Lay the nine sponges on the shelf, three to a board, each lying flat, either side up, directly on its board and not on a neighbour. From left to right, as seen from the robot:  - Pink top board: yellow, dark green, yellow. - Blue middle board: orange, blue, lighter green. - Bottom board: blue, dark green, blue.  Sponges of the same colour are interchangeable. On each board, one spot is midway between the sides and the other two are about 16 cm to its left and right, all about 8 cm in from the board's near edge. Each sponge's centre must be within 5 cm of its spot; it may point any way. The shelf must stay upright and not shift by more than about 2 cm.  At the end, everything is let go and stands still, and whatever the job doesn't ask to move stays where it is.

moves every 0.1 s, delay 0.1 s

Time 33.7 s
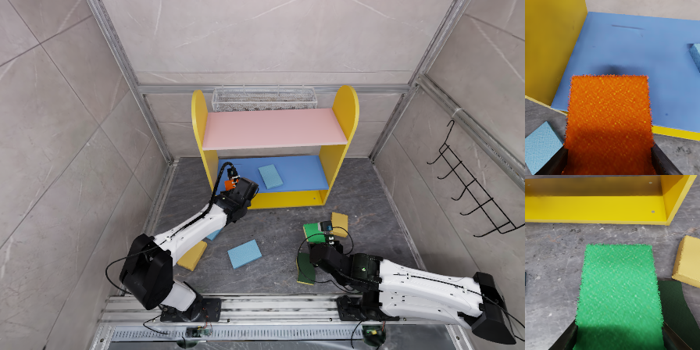C550 R553691331488567574599504513056 L475678377485563576598501518057

R523477542487492493500 L510492558506513499500
R517477548488491495500 L510496551506510498500
R504481555492492497500 L510502541505507498500
R494484561495492499500 L508506534506505498500
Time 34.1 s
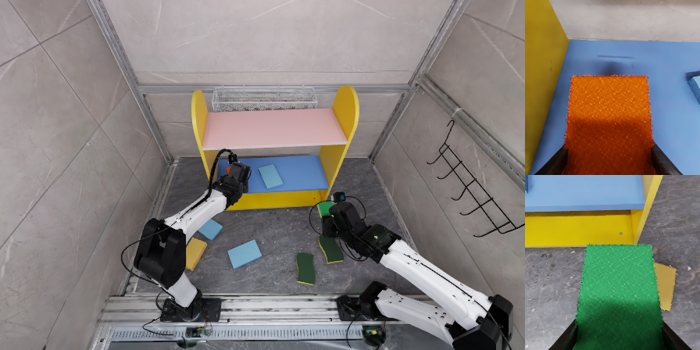C550 R566680349498573568600499504056 L474678392492563577600502508057

R478490564502493501500 L507505525506504498500
R469488570510495503500 L506502519506503497500
R463490573515497504500 L505497515506502497500
R461491575517499504500 L504496513506501497500
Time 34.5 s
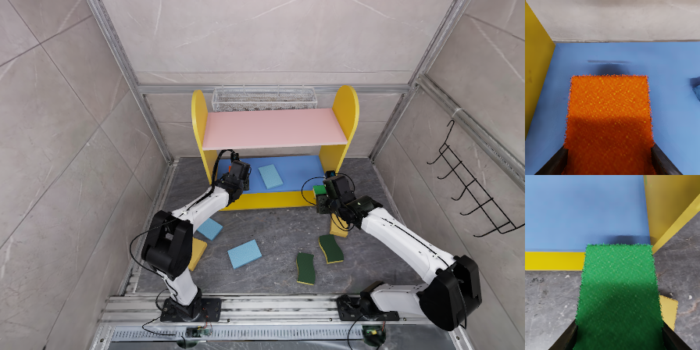C550 R562679369499575566600496506056 L475681397494563578600502506057

R465489572518500504500 L503497511505501498500
R469487569517500504500 L503498510505501498500
R479487560514500504500 L503498510504501498500
R487490553511499504500 L503499510504501498500
